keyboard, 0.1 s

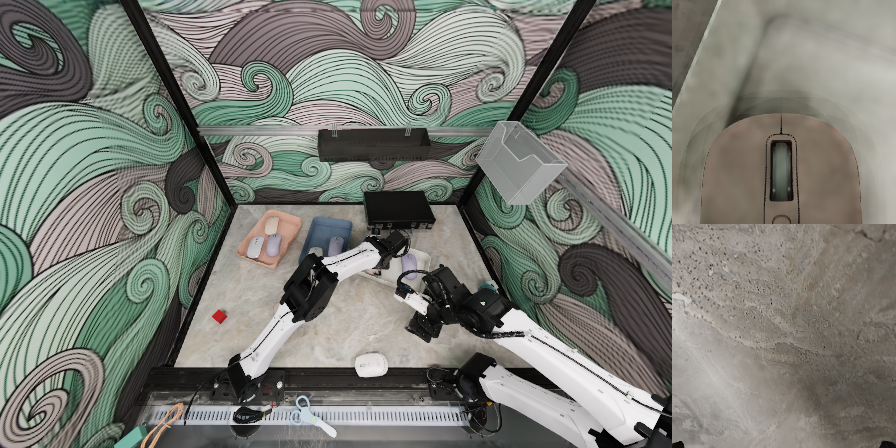R 230 677 217, -30 93 20, 57 1 82, 82. L 139 758 457, 1 87 48, 100 2 -6, 58. Camera 796, 0 76 65, 100 0 0

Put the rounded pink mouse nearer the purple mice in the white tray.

L> f3 x5
